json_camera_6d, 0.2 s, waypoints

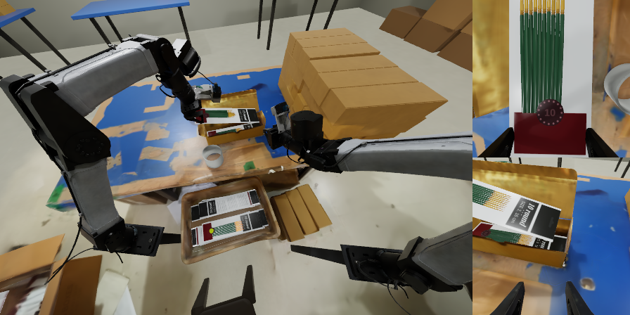R 136 -113 530, -36 -47 80, 91 -38 19, 43. L -149 -180 543, 18 30 94, 19 92 -33, 73. Camera 528, -4 -52 -85
{"right": {"position": [0.136, -0.113, 0.530], "rotation": [-0.219, -0.797, -0.563, 0.905, -0.381, 0.188], "gripper": 0.043}, "left": {"position": [-0.149, -0.180, 0.543], "rotation": [0.964, -0.240, -0.112, 0.192, 0.924, -0.332], "gripper": 0.073}}

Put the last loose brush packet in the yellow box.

{"right": {"position": [0.136, -0.112, 0.530], "rotation": [-0.219, -0.797, -0.563, 0.905, -0.381, 0.187], "gripper": 0.043}, "left": {"position": [-0.147, -0.178, 0.549], "rotation": [0.963, -0.245, -0.114, 0.196, 0.923, -0.330], "gripper": 0.062}}
